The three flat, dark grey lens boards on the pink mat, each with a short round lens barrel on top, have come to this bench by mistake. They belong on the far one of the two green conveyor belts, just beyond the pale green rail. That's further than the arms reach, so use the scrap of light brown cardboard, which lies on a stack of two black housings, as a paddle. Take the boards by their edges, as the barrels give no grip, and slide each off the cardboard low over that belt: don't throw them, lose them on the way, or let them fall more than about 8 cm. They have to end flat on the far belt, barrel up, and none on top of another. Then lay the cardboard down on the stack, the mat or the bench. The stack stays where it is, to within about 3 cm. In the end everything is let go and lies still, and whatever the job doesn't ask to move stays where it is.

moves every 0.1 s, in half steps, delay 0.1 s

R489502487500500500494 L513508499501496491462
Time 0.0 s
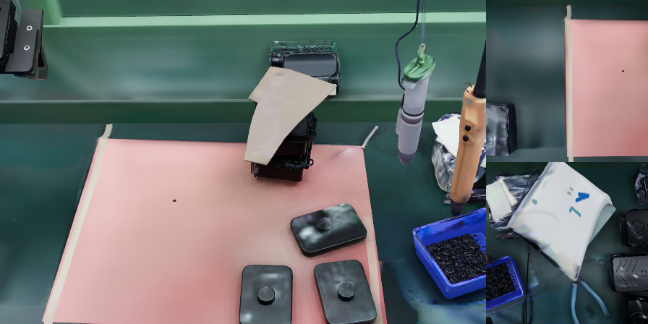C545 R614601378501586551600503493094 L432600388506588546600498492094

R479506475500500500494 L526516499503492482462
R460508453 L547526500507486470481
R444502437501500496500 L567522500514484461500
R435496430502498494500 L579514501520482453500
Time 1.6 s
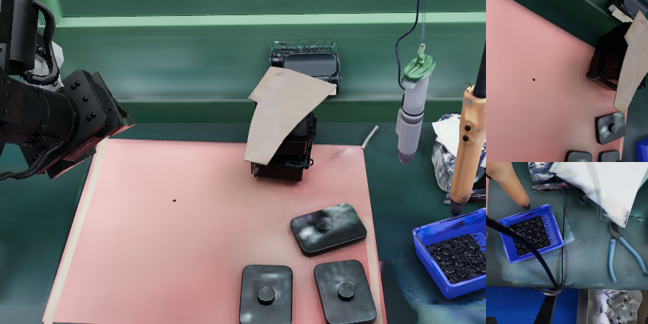C545 R586607351503586551600498498089 L458623386538572559581444517056

R427530464489502505500 L559486518522482457500
R437526471489502505500 L549490514520484463500
R443526476492508504500 L547490517519482460500
R446526483493514502500 L548486523522476457500
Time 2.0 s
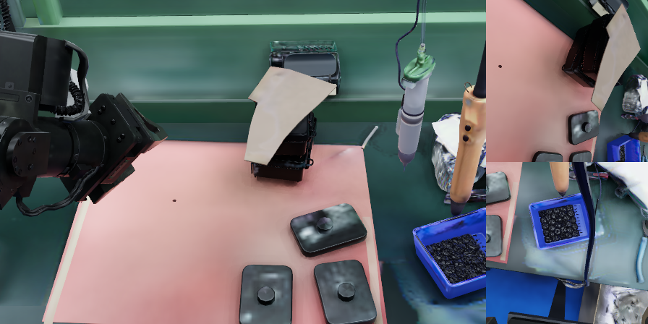C545 R574610348497587550600499507089 L467628385546563562569430520056

R454526489493512502500 L543482519522480464500
R458522497497516500500 L545482520521478461500
R458520504501522498500 L544476525525474456500
R460518503501516498500 L537478520523478462500
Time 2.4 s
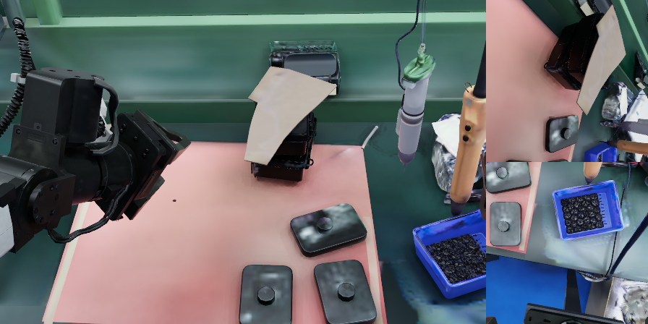C545 R563614345493589544599501513089 L474633385550554567556420523056

R459518509503518500500 L539478521522476459500
R461520513501522498500 L541470525525474456500
R457520511501512498500 L538476523522476459500
R462518512501512498500 L533478522519476460500
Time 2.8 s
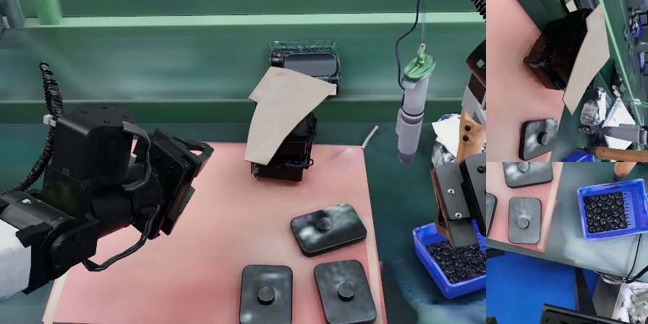C545 R553617345492590542599502516089 L481637384552544573542412523056

R469514512504514498500 L528472523520476463500
R469512509506510499500 L527468520520480463500
R474512508504508498500 L523470519519482467500
R484510508504508498500 L514468518517484470500
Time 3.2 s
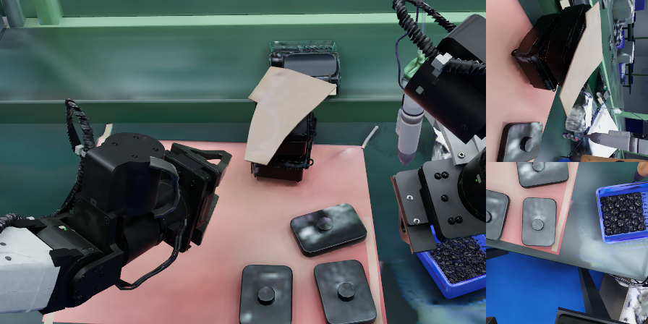C545 R546620346492591541599502515089 L487641385551536578530407523056

R489508509504506498500 L514466515516486475500
R491508506504504498500 L512468511515488476500
R489508505 L514474508514488478500
R489508505 L512482507511490481500
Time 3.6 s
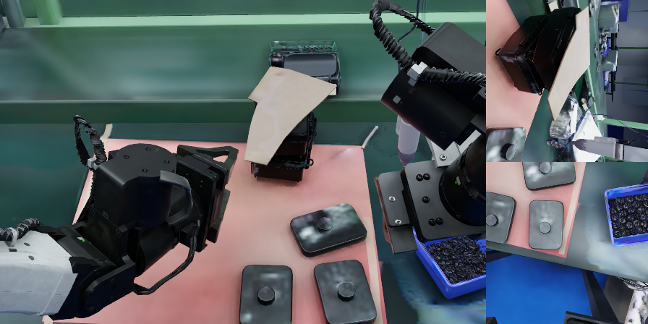C545 R543621346491591541599503515089 L489641386550529582520404521056

R489508505 L512482507511490481500
R494506505502504497500 L507478508511490481500
R499504504 L504476505511492485500
R504504505 L499474504509494487500
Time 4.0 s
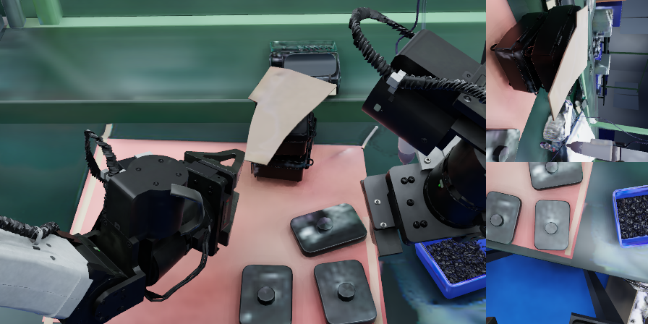C545 R540622346491591541599503515089 L491642386549525584515403520056

R506502502 L499476504507496490500
R507502500 L499482502506498492500
R507502500 L499484502505498494500
R507502500 L500486500506498495500
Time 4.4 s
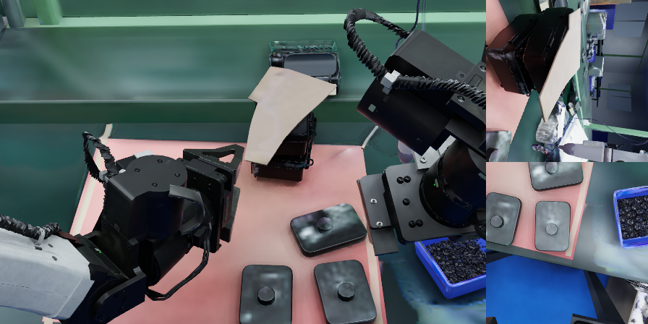C545 R540622347492591541599502514089 L491640387549522585512402518056

R507502500 L500490500
R506500499 L500494500
R503500500
hold
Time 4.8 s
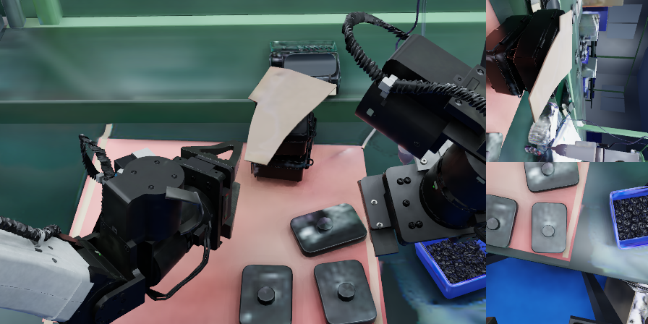C545 R540623347493591542599501513089 L491639387548519586510402516056

hold
L500504500
L500504500
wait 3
L506522512504500498483
L514540525508500496483
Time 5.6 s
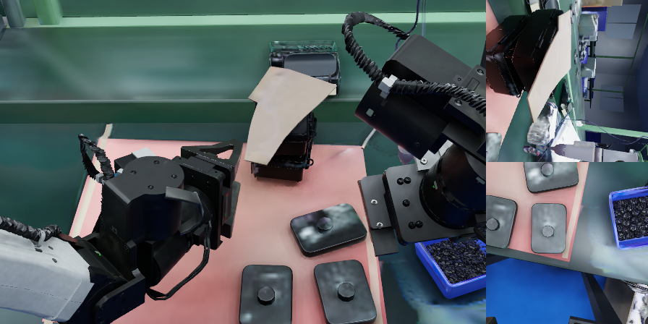C545 R540623347494590542599501513089 L492639387548518586509402516052

L521540540513500492491
L523512547519502487500
L526468549528504478500
L531450545529506477500
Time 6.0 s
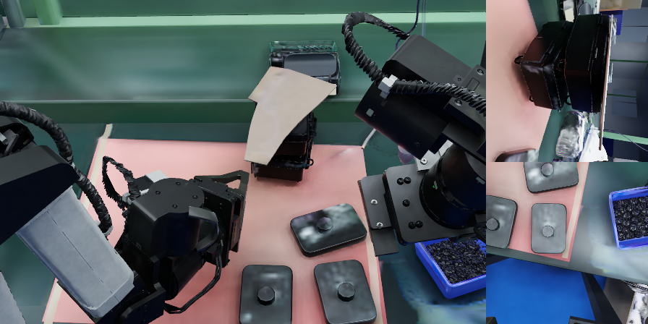C545 R540623347494590542599501513089 L492654391545523586514403519039

L537444542528506478500
L533446536523506482500
L528456530519506487500
L523464527514506491500
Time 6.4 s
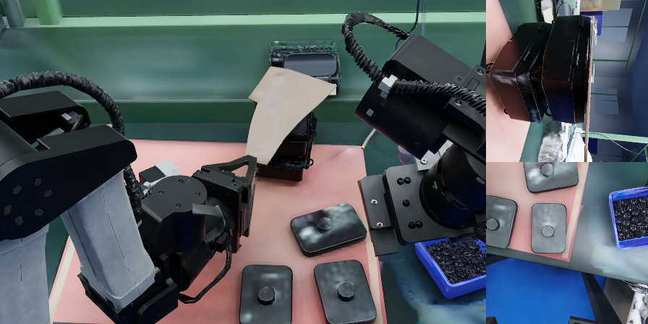C545 R540623347494590542599501513089 L496651397547513587507401511039

L521476525512506494500
L521480525511506495500
L521482525509504494500
L519482519508506496500
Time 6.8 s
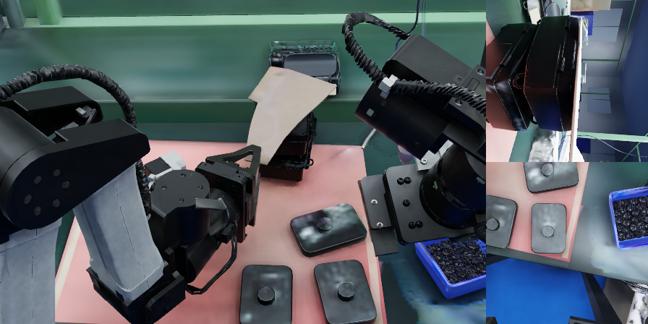C545 R540623347494590542599501513089 L497650399547509588505400507039

L514480515508506496500
L512482511507504498500
L512484511507504498500
L513486509507504498500
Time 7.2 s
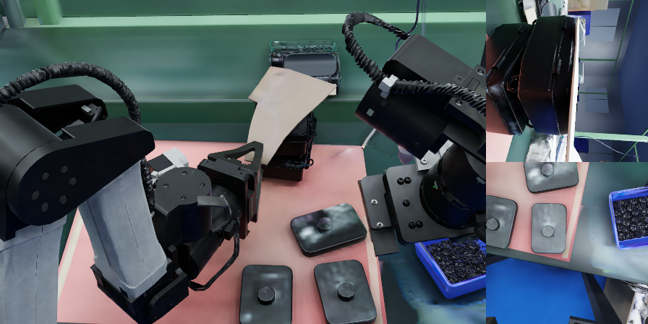C545 R540623347493590542599501513089 L498649400547507588504400506039

L513486509505504496500
L510488507504504498500
L505490504
L502496501
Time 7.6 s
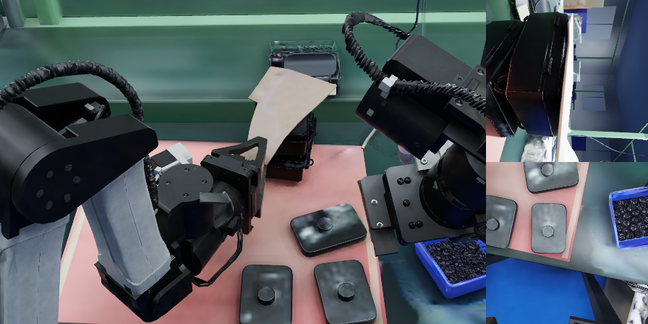C545 R540623347493590542599501513089 L499648401549505587503400504039

hold
hold
hold
hold
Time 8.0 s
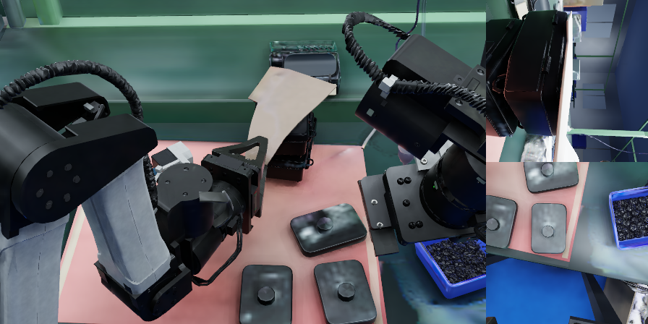C545 R540623347493590542599501513089 L500648401549505587503400504039

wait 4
R490522510496500499500 L499498502500500500460
R480546520491500499500 L499498502500500500460
R473574527490500497500 L500498500500500500484
R462588534488498499500
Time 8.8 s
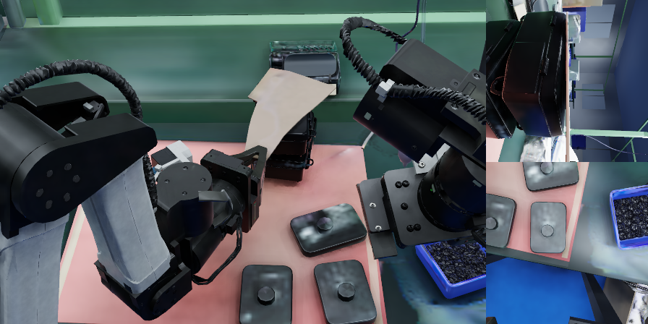C545 R540625347494591541599500513089 L499648402549505587503400504002

R456590537489496502500
R459562532494496505500
R462560532496498509500 L498484499
R462566532496498509500 L498468499
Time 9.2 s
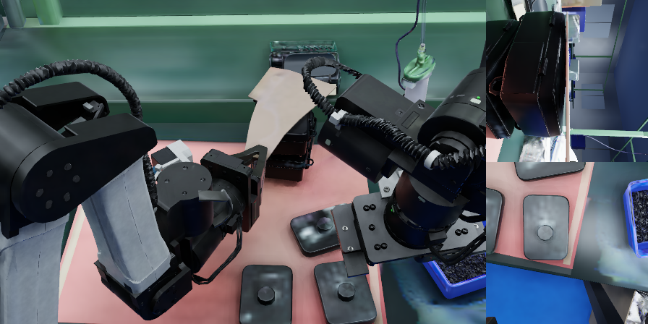C545 R536638351498594534599497514089 L499648402549505587503400504002

R464588533492498504500 L498452499
R468568526492498504500 L498466499
R468558526495498506500 L474480508496504502498
R471554526497500508500 L448490517494508505498
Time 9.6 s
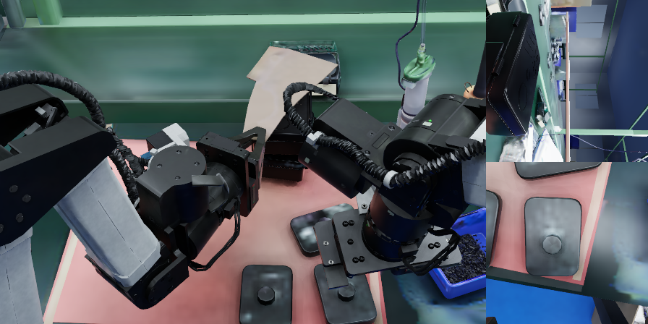C545 R533648354498595531599497514089 L499639402549501587501400501002

R476558522496500505500 L438486517495510504498
R484546515 L435498507496516505498
R488526513 L440522498494522505498
R492514511 L433540500492524507498
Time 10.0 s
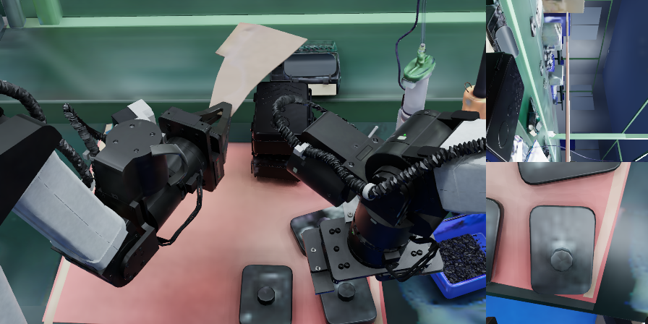C545 R530654356498595530599498514089 L487633407549499587499400499002

R495514506 L461532492494522505498
R498514503 L467520491496526502498
R499516502 L461520492499528502498
R499514502 L437520501499526502498
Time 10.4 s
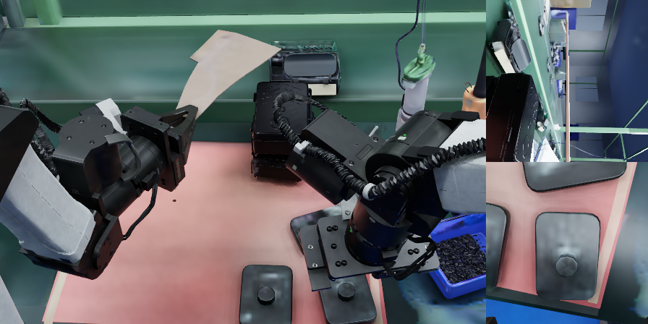C545 R530655357496595530599500514089 L476636410554501584500400501002

R500510500 L461520496499520502498
L472516494500526500498
L474508498503526500498
L457506508506522499498
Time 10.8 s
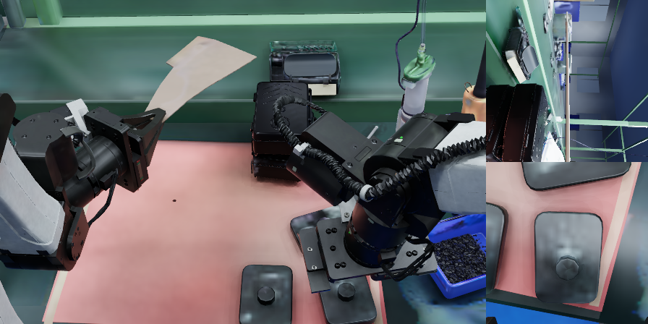C545 R529656357496596529599500514089 L466639412559503580500400504002

L462500507507518500498
L484498501507518500498
L490500497506518499498
L490502500504514501498
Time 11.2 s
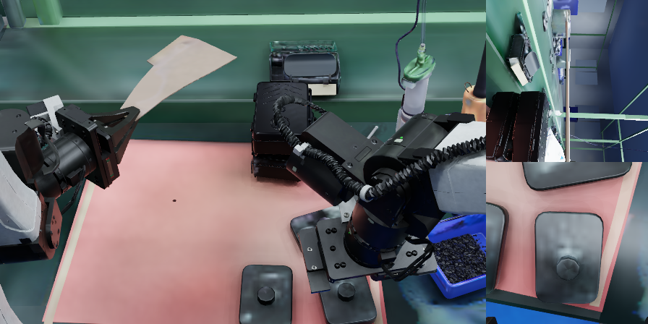C545 R529656357496596529599500514089 L458639414564502577500400502002

L486506502503512500498
L486504502503510500498
L488506503502508501498
L488508503500508500498
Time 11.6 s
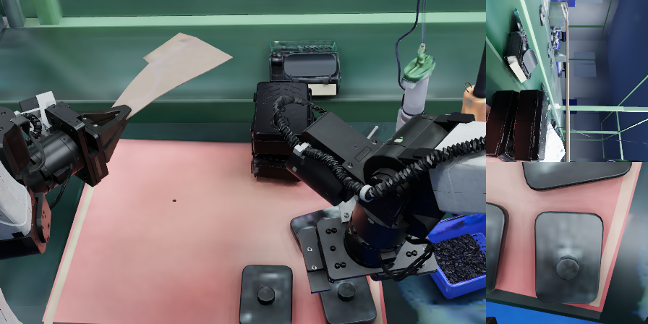C545 R529656357496596529599500514089 L455639414567500575499400501002

L488508503500508500498
L489512505498506499498
L494512501
L500510500
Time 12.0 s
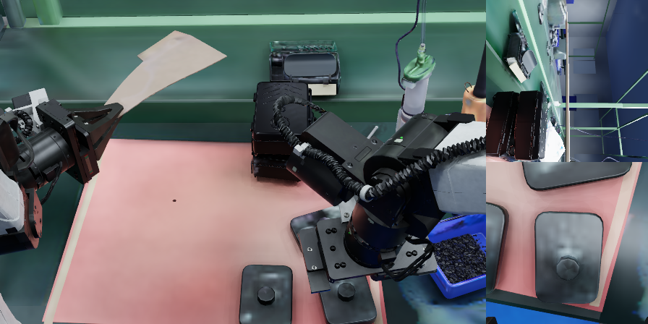C545 R529656357496596529599500514089 L453638415568500573500400500002

L502508501
L500508503
L499508502
L499508502
